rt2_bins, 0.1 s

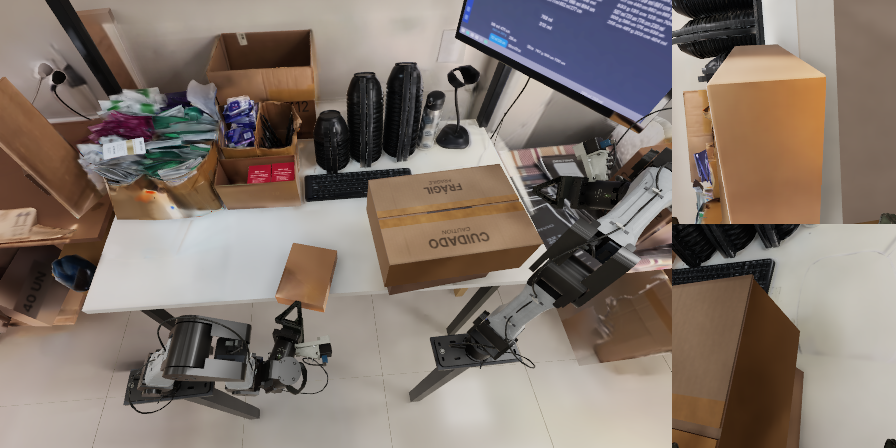R 269 -557 283, 67 40 -63, 18 -91 -38, 92. L 132 61 25, 93 -35 -14, -13 7 -99, 92. Camera -179 -32 907, 55 -3 -83, -10 -99 -3

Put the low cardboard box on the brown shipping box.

0 128 128 128 128 128 128 0 130 128 127 129 128 128 0
